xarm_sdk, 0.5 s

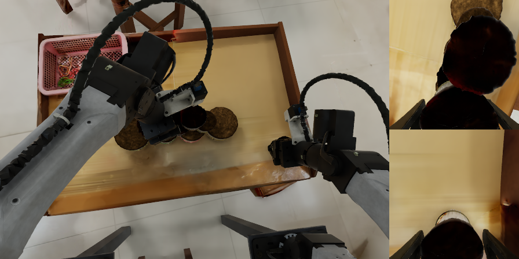R 255 -292 33, 33 1 -94, 3 -100 0, 72. L 330 21 113, 7 -30 -95, -96 -29 2, 75. Camera 159 21 636, 26 -12 -96, -10 -99 10
right.set_servo_cartesian([254.8, -292.4, 33.1, -179.9, -19.4, 1.9])
right.set_gripper_position(657)
left.set_servo_cartesian([329.9, 20.7, 112.7, 178.9, -18.0, -72.6])
left.set_gripper_position(683)

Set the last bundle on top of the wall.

right.set_servo_cartesian([252.4, -292.4, 29.9, -180.1, -19.2, 2.2])
right.set_gripper_position(662)
left.set_servo_cartesian([329.4, 21.7, 142.0, 181.9, -21.0, -73.5])
left.set_gripper_position(692)
